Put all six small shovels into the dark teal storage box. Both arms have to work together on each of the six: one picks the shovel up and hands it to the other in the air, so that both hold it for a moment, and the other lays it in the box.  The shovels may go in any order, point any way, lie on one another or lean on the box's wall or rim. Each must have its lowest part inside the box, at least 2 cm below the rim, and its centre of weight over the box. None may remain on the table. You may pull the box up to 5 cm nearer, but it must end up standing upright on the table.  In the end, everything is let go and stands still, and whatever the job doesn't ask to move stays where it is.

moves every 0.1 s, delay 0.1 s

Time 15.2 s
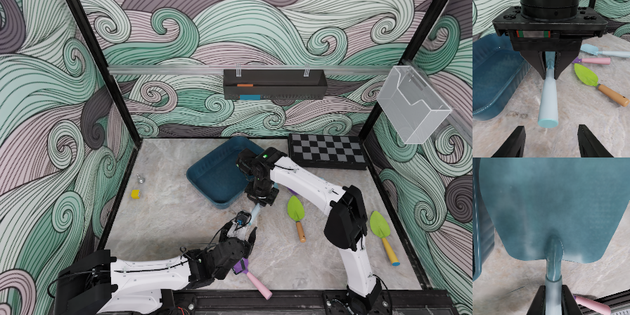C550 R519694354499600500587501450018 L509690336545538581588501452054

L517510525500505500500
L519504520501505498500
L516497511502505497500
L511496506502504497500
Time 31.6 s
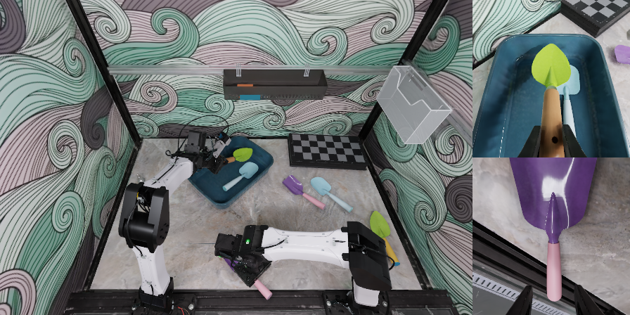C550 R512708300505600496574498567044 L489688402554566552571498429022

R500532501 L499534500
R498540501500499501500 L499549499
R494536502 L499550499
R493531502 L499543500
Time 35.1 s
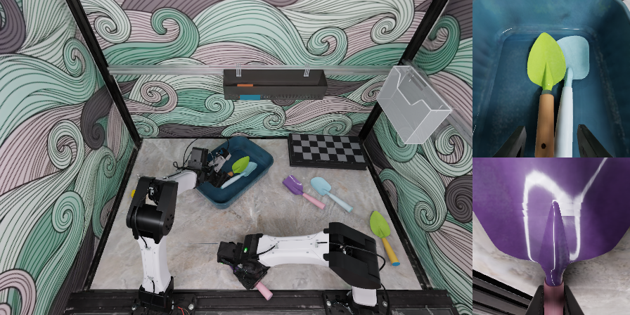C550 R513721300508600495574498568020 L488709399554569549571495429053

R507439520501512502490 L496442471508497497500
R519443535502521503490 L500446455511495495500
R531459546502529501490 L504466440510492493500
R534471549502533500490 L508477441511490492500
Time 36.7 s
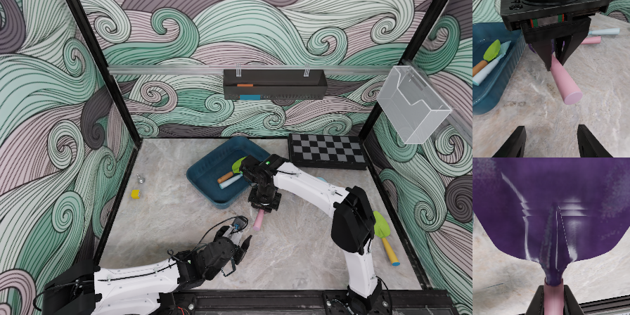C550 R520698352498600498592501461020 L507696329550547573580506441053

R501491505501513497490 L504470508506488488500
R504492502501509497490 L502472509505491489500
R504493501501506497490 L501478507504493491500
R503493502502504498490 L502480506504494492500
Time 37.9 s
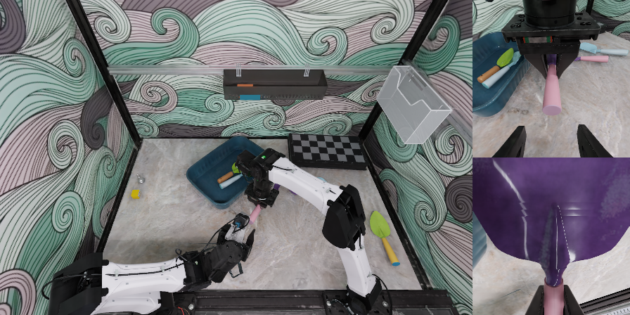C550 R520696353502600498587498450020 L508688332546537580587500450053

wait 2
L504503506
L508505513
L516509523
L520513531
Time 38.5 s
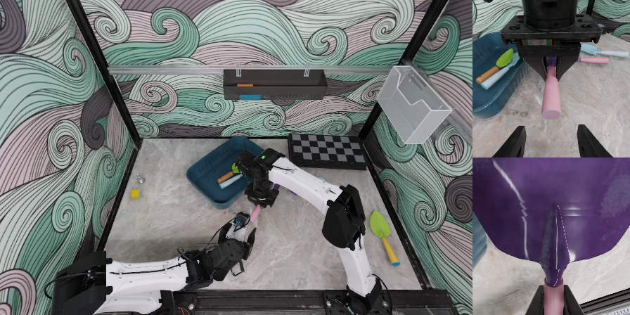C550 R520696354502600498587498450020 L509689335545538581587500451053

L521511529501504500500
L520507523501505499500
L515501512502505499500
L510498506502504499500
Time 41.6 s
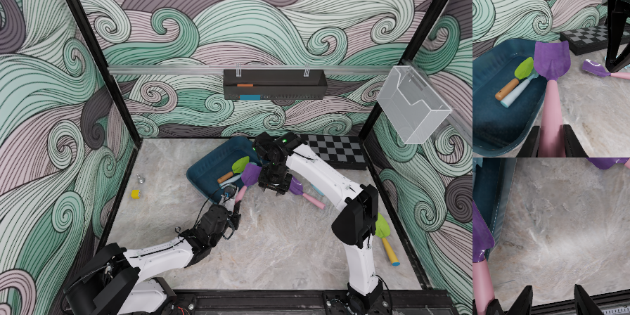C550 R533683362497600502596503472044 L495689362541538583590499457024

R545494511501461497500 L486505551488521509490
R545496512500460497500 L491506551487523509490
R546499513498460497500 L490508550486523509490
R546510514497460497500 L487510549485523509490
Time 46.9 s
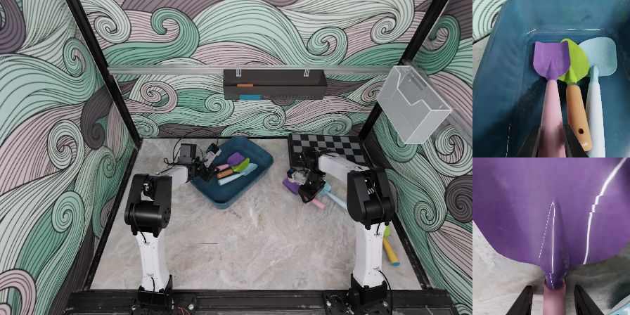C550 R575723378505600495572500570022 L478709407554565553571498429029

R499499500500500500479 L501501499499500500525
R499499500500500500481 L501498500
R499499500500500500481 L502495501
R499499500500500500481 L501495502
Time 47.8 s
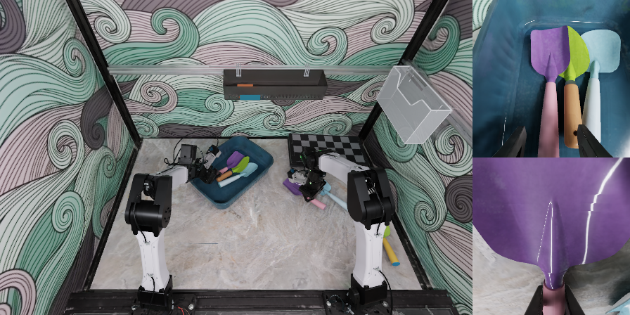C550 R575721377505600492572502569021 L478711405554568550571495430053

R479439496504513500490 L500438467508497497500
R466446487504522500490 L505449449510494495500
R455464477502530500490 L511471435509492494500
R449477475500534500490 L517479437511491493500
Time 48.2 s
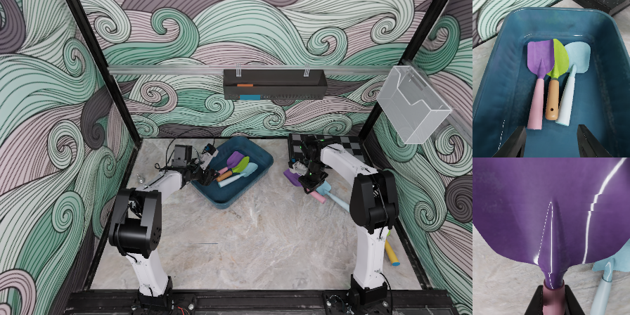C550 R568706375505600496581498558021 L478697388553564555574496433053

R450483478501538501490 L519477443514490492500
R451483481503540502490 L516471447517489491500
R450481483505541502490 L515468450518487491500
R449479484506541502490 L514468450518486490500
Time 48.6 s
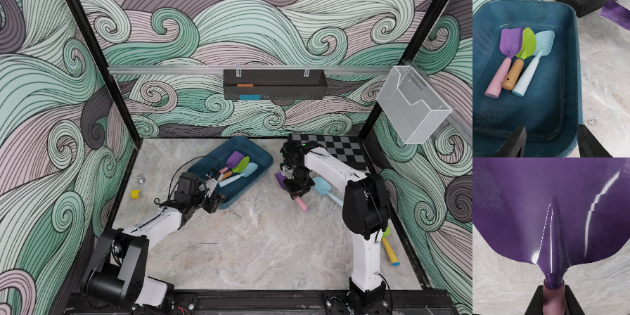C550 R553705367506600492596497528021 L486696364553558562577497436053

R448478484506541503490 L515471450516486490500
R448478484506541503490 L514475450515485490500
R449479483505542502490 L520479453512484491500
R449480483505542502490 L523482457510483492500
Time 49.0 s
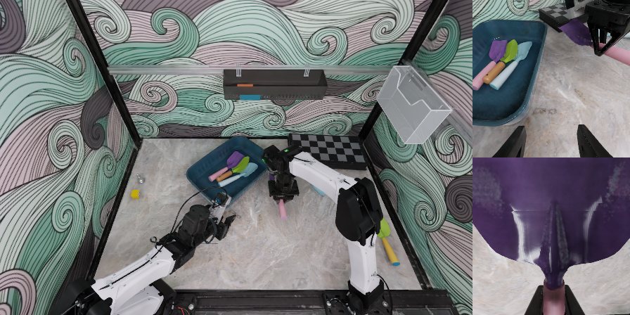C550 R537701360503600495600496493021 L496691341556545570578500437053

R454484484504539502490 L524486472507483494500
R459491485502536501490 L521488485505482495500
R471498489500529500490 L512488500504483496500
R480502494499522499490 L510478505505486493500
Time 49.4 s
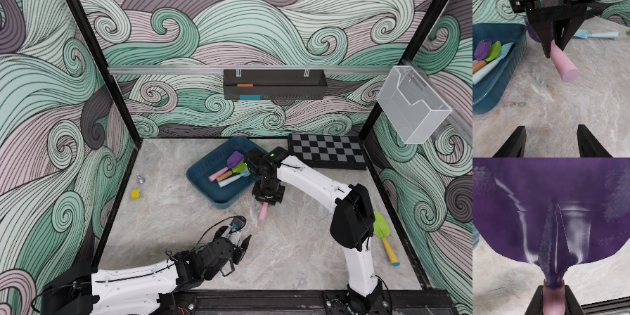C550 R523695355499600499592500461021 L507695329551546573581504441053

R489504497499514498490 L504473508506489491500
R493503500500509499490 L502475508505492491500
R495503501500505499490 L502480507504494493500
R495503501 L502482506504496494500
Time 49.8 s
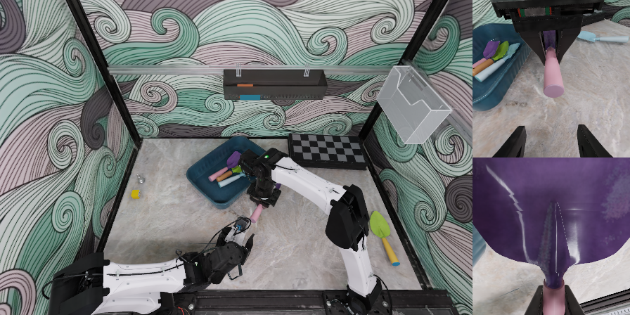C550 R522695354500600498587499451021 L507692330547542578585503447053

R495502501 L503482505504497495500
R495502501 L504482505504497495500
R496503501 L504484504503498495500
R498502500 L502489502502499496500
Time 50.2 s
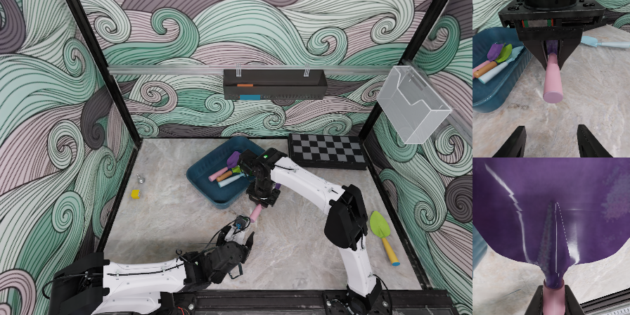C550 R521696354500600498586498450021 L508689331546539580586501449053

L500495501
hold
hold
hold
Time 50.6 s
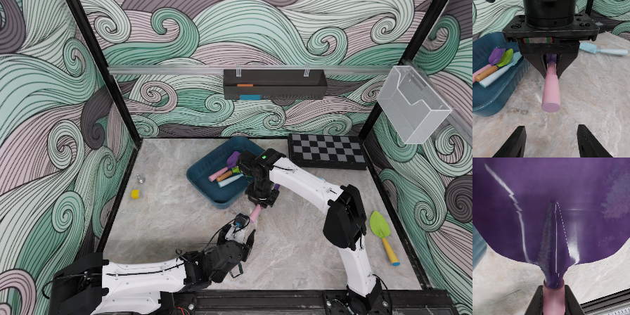C550 R520696354501600498586498450021 L508688332547537580586500450053

hold
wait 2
L500502499
L504503507
L508505514
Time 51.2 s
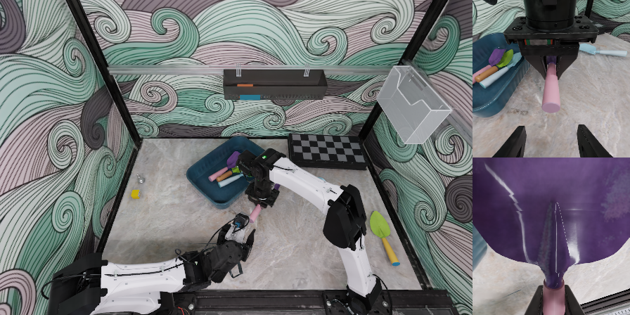C550 R521696354501600498586498450021 L508687332547537580586500450053

L516508525
L522508532500503501500
L524505530501504499500
L523502524502505498500
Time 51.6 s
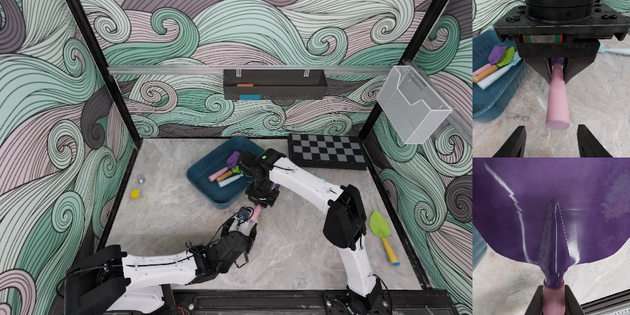C550 R521696354501600498586498450021 L511692341543540581588501452053

L518498513502505498500
L512496507502505498500
L508496503501504498500
L505498502
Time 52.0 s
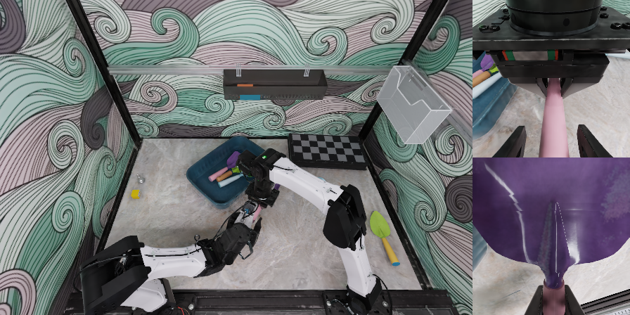C550 R521696354501600498586498450021 L515692344547538580587499450053

L504500501500502500460
L503501502500502501460
L503501502500501501466
L502501502501501501477
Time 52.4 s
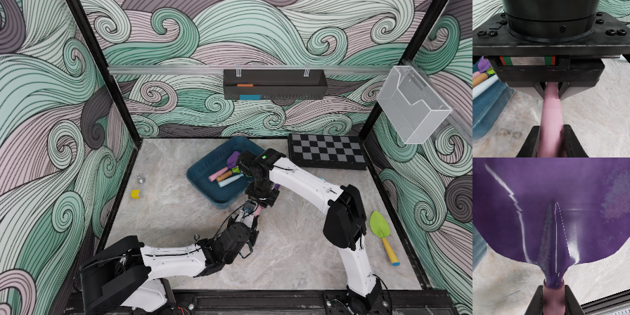C550 R521696354501600498586498449021 L515692344548538580586499449024

L501500501501501501477
L501500500500501501477
R498500498 L500500500
R498500498
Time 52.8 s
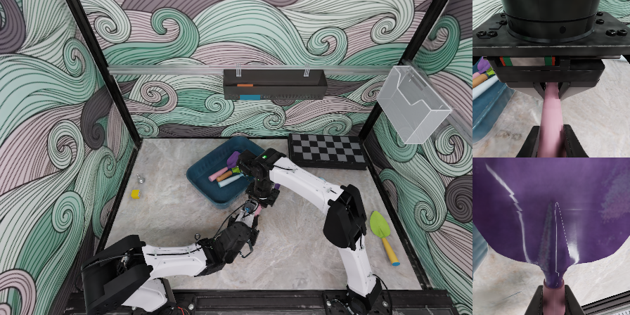C550 R521696355501600499586498449021 L515692345548537580586499449024

R498500498
R499501498
R499501498499499501525
R499501498499499500525
R499501498499500500520
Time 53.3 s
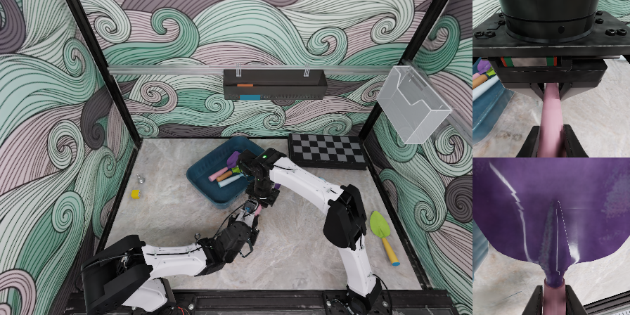C550 R520696354501600498586499450044 L516692344549538579585500447024

hold
R502501503
R502501503
R502491505502500501500
R502481505503500502500
R510464509505497504500 L491498505
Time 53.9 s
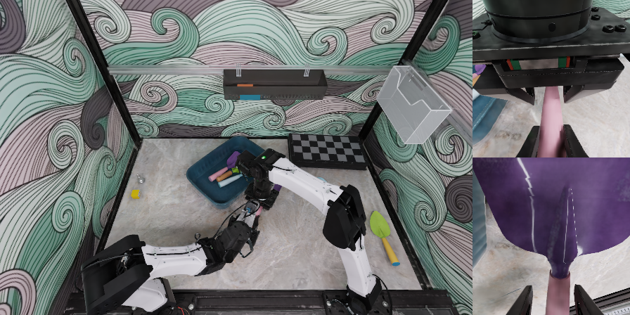C550 R520695353500600498587499450044 L516692344549539578585501447024

R519451512506494504500 L484497510
R544459515505485502500 L469495520
R565467516504477501500 L458495526499502501490
R578478514501470498500 L459498537496507505490
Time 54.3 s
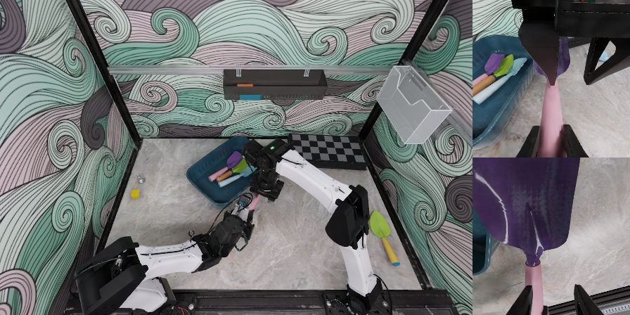C550 R529686359498600501591503459044 L507689352545537581588498453024

R580484514499465497500 L467502544493512508490
R575490514499461497500 L482505549489518510490
R574494512499459497500 L495504552487522511490
R573500510498459498500 L501505552486525511490
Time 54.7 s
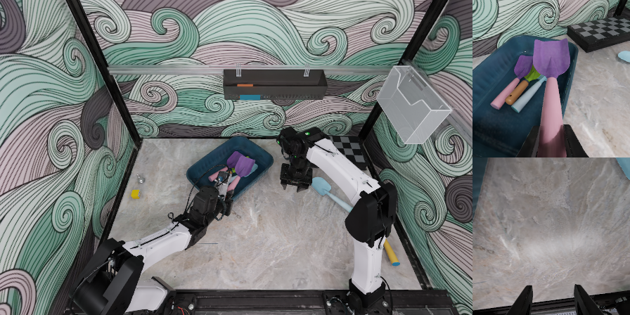C550 R554685365500600497599499486044 L492687373543546578588500452024

R572504511498459499500 L500508550484525511490
R569516511499460499500 L499512541484523510490
R564526512501462500500 L499514533484521509490
R560535515502464500500 L501516515487518507490
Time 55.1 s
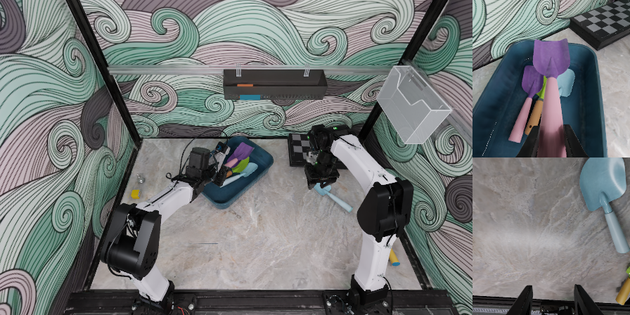C550 R577691369502599490598500519044 L489685395549558565580501439024

R558536520504465501500 L503515504489515505490
R552535522506468501500 L504515493491511503490
R548537521504470500500 L506511491493509501490
R534531516503476500500 L506509491495507500490
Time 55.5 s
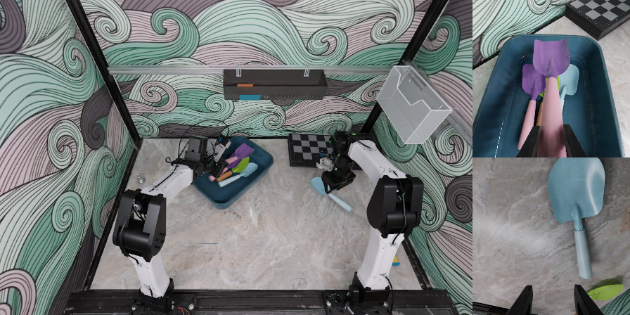C550 R595702373503600492589501545044 L489688397551565557574500433024

R523522513503482500500 L505507494497505500490
R512511508503488500500 L504505496498504500490
R506505504502493500500 L504505496498504499490
R504504501501496500500 L504504497498504499490
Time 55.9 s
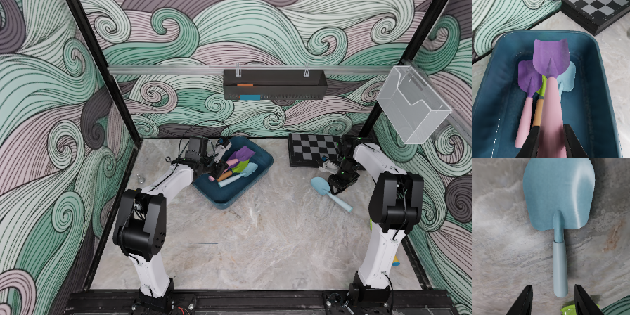C550 R600706376504600495582500557044 L489689396552566554573499431024

R504504500 L503503498
R504504499
R504504499
R503503498
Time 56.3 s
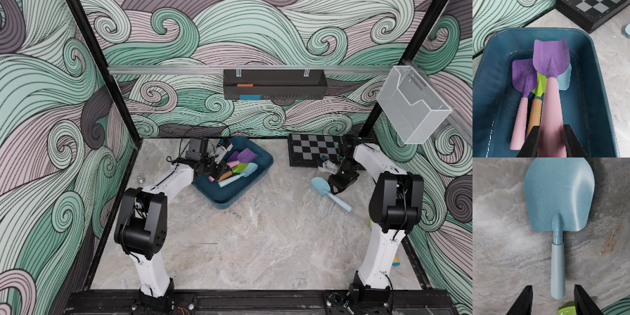C550 R600707377504600495581500559044 L490689396554566552571497429024

R502502499
hold
hold
hold
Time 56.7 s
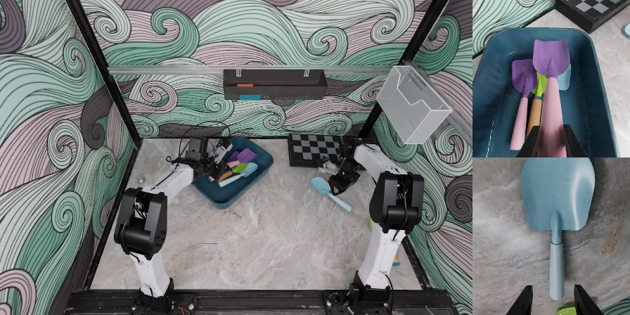C550 R601707377504600495581500559044 L490689396554566552571497429024

hold
R502510501 L500507501
R503521502500498500500 L500514501
R503534503 L500528501
R503542504 L499541500
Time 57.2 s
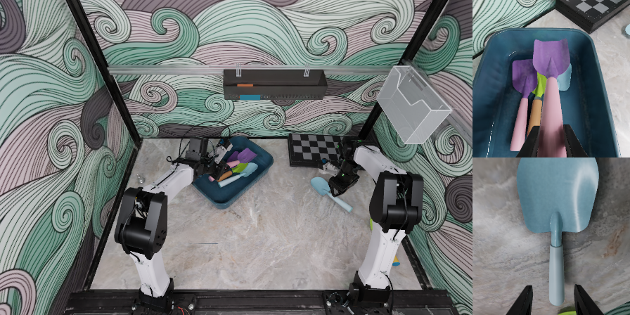C550 R601712376504600494581501559044 L490691396554565552571498429024

R502535506 L499545498
R501525508503499500500 L499540498
R501511510504499499500 L500525501
R500503508504499500500 L501515502504500499490
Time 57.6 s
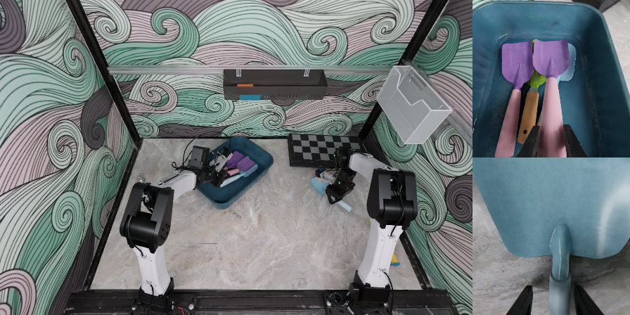C550 R602722376504600493580501560044 L490704395554568550571496429024

R500501505 L500509502504500499490
R499500502 L500508499
L499508498
L499508497
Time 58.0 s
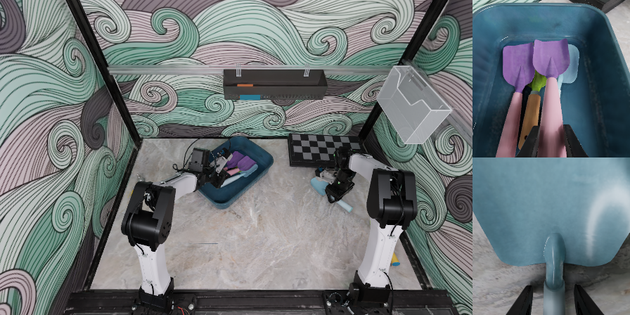C550 R602723377504600495580500560044 L490704397554565553571498429024

L499509496
L499509495
L499508496
L500504498
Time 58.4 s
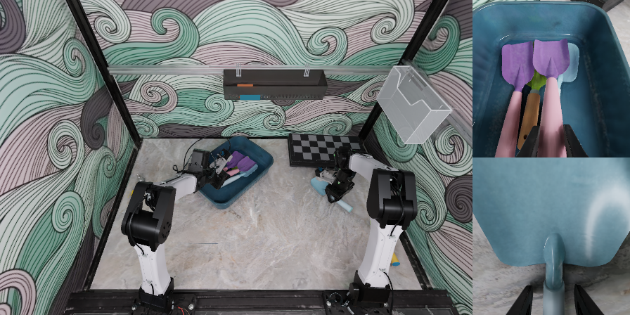C550 R602723377504600495580500561044 L490705396554565553571498429024

L500502499
L500502498
L500502498
L500502498
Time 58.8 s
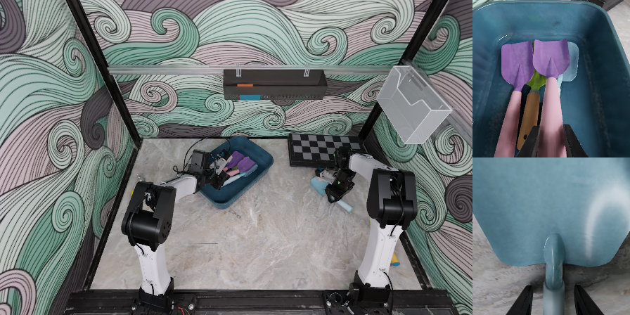C550 R602723377504600495580500561044 L490706396555565553571498429024

hold
hold
R499499500500500500460 L500501499499500501530
R500500500500500500460 L500501499499500501530
R500500501500500500479 L500501499499500501525
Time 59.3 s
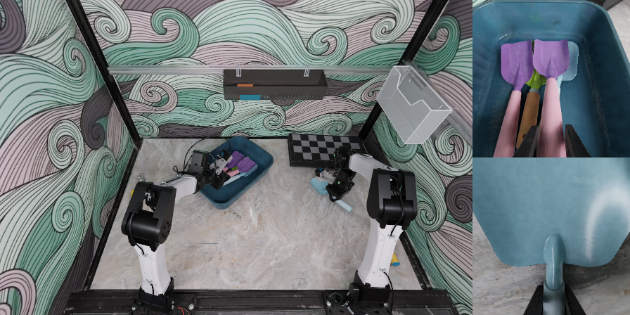C550 R602723377504600495580500561020 L490706396555565553571498429052

R500499500500500500482
R500500500500500500482
R500500500500500500482
R500490500 L499493499
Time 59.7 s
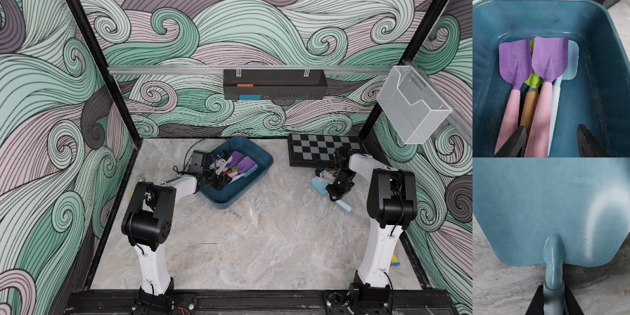C550 R602723377504600495580500561020 L490706396554566552571498429053

R500480500 L497485498
R498461500500501500490 L495469494
R496444502501502500490 L493452491503499499500
R477441497503510499490 L495443477508496496500
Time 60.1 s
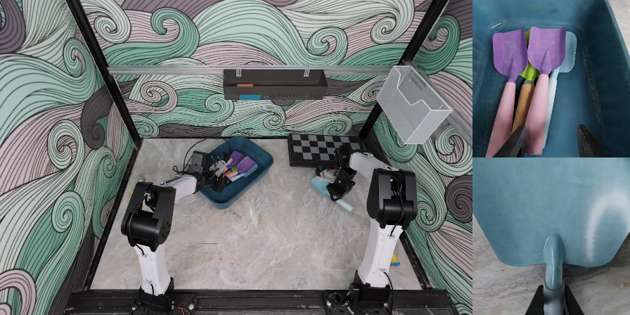C550 R602718377504600493580501560020 L489706392554569549570495429053

R459444488503518499490 L497445464511494494500
R438460478501526500490 L500464448511491493500
R428472476501531500490 L504480443510489492500
R427481476501536501490 L506484445511488491500
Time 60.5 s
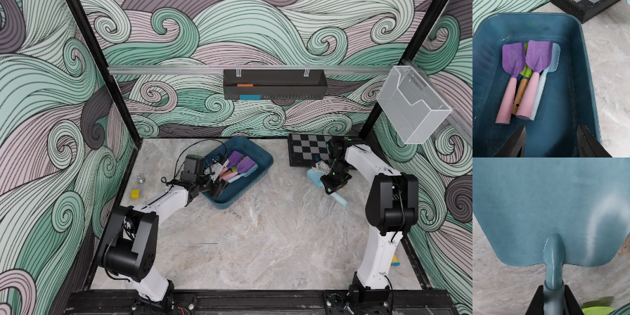C550 R585705374504600496588499548020 L488695375554563556573499432053

R430485475501540500490 L504480449514486490500
R432485476502541500490 L503474453516484489500
R432484478503542500490 L504473454516484488500
R432483479504542500490 L506475456515483488500
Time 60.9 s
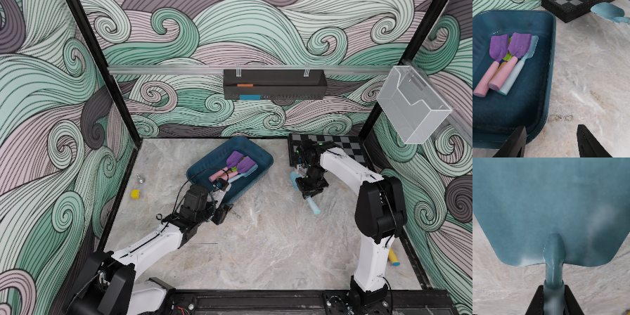C550 R561703366503600493598498518020 L492693354554553565577501436053

R431481481505543500490 L508479456513482488500
R430479485506543500490 L515483462510482489500
R430482485505543500490 L519486468507482490500
R437490486502540499490 L518488482505482492500
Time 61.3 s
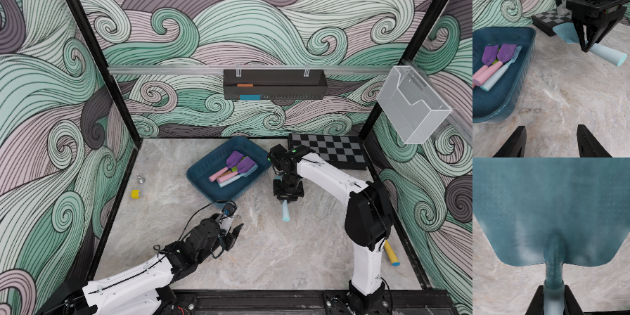C550 R537697359500600498599500485020 L503690335556543571578503438053

R445496485500538498490 L516489491504483493500
R463499489499531498490 L510484502504485492500
R477498493500524498490 L508478506505487490500
R491498497500516498490 L504474508505490489500
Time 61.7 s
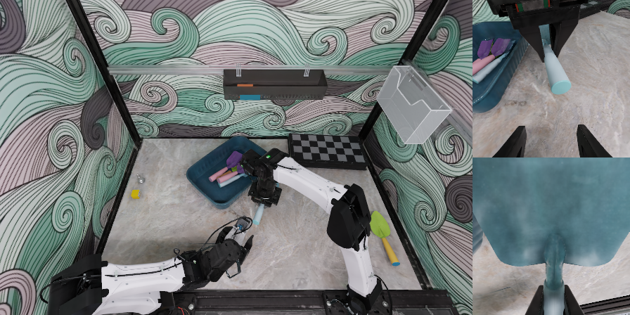C550 R521696353499600497591500459020 L507693330548544575583506444053

R497498501501511498490 L502478507504492490500
R500500503501507498490 L501481506503494492500
R500500503501504498490 L501483505502495492500
R500500504501503498490 L502483504502496492500
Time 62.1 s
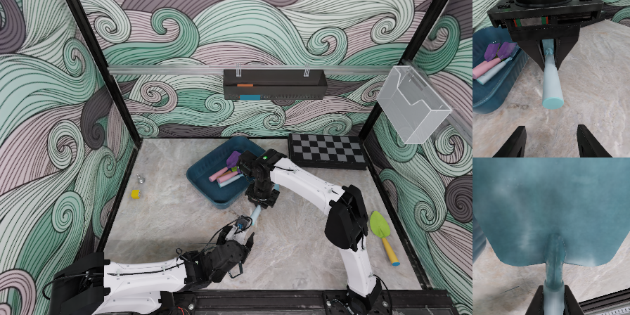C550 R520696353499600497588499452020 L508692331547542578584505447053

R499500504502502498490 L502483504502496493500
R500500504502502498490 L502485503502497494500
R502501502 L501489502502498495500
R502500503 L500494501501499497500
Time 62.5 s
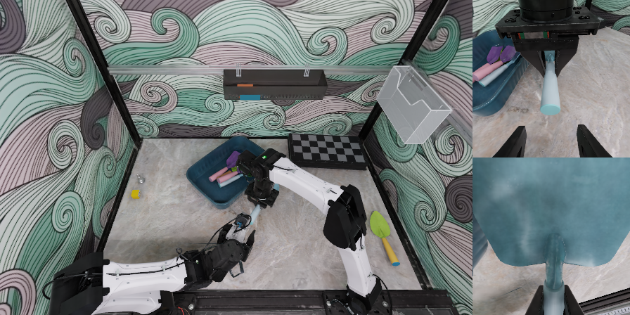C550 R520696353500600497587499450020 L508688332546539580586501449053

R502500502 L499497501
L500500500
hold
L500502500
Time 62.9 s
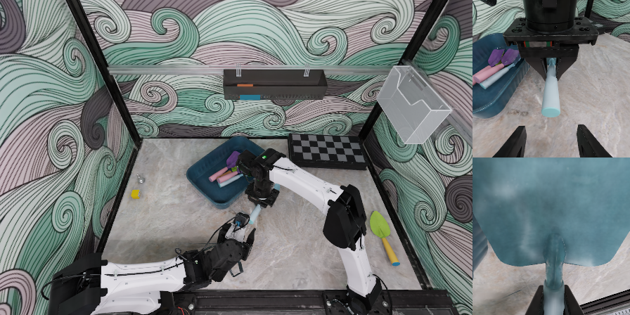C550 R520696354501600499586498450020 L508687332547537580586500450053

L500502500
L500502500
L500502500
L500502499
L500502499
L500502499
L504504507
L508507514
L515510525
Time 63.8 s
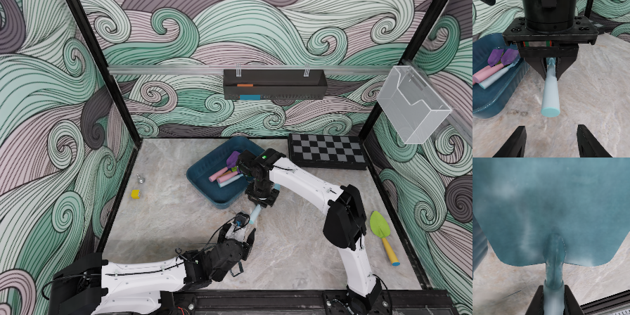C550 R521696354501600499586498450020 L509689333546538580587500450053

L521509532
L523504530502503498500
L523500525503504496500
L517495514503504496500
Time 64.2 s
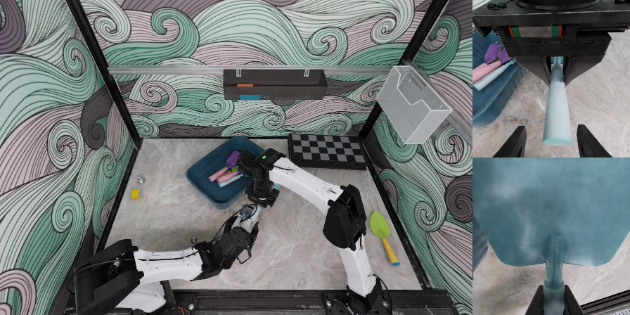C550 R521696354501600499586498450020 L513695343544541580587502451053

L512492508503504496500
L507492504502503497500
L504494503502502498500
L503496503501501499460
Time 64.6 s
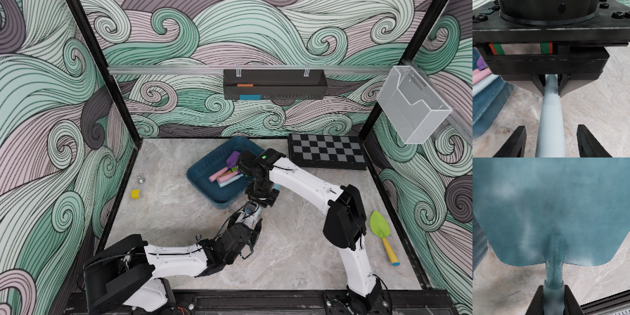C550 R521696354501600499586498450020 L515693344547539579586500449053

L502497502501501500460
L502498502501501500466
L502498502501501500477
L502498501501500500477
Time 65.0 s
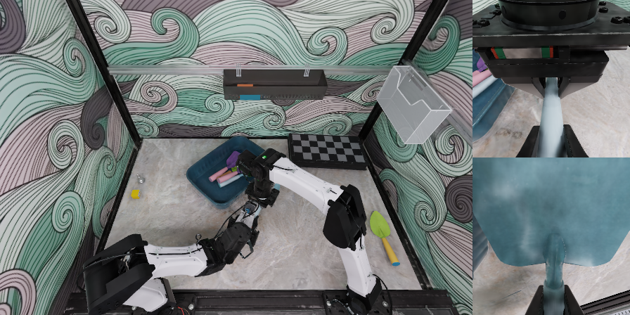C550 R521696354501600499586499450020 L515693345547538580586500449024

L502498501501500500477
L502498500
L502498500
L502498500
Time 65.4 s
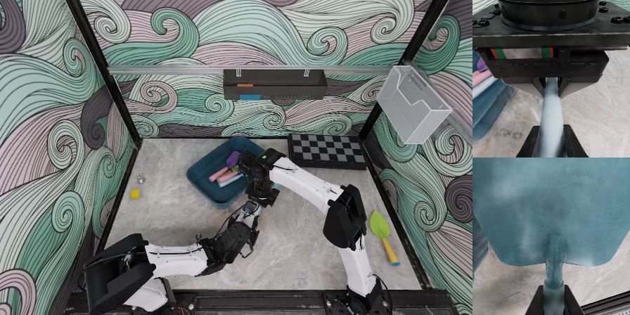C550 R521696355501600499586499450020 L515693345547538580586500449024

R499500498 L502498500
R499500498499500500526 L502498500
R499500498499500500526 L501498500
R499500498499500500521 L501498499
L498501499
L497502499
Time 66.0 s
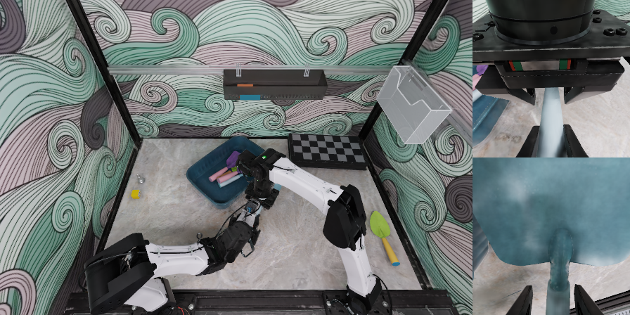C550 R520696354501600499587499450044 L516692345548537580586501448024

L497502499
R501489502501500501500 L498502499
R502479504502500502500 L497502499
R513462505504498504500 L489501504
